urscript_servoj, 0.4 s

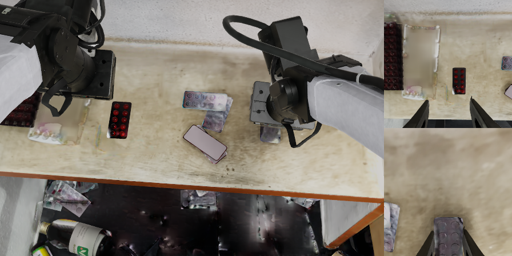R joints 21 103 60 -29 5 23, 360 -104 24, 34 5 -94, -3 -100 -6, 32. L joints -8 87 65 -48 -3 -8, 338 192 122, 36 1 -93, 1 -100 -1, 50. Camera 1 3 700, 43 4 -90, 8 -100 -1
servoj([0.3682, 1.7971, 1.0557, -0.4986, 0.0835, 0.3962]) # right
rq_move(165) # right
servoj([-0.1395, 1.5104, 1.1432, -0.8463, -0.0544, -0.1338]) # left
rq_move(117) # left

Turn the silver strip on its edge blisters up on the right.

servoj([0.3703, 1.7955, 1.0314, -0.4972, 0.0911, 0.3870]) # right
rq_move(255) # right
servoj([-0.1395, 1.5122, 1.1432, -0.8465, -0.0544, -0.1329]) # left
rq_move(116) # left
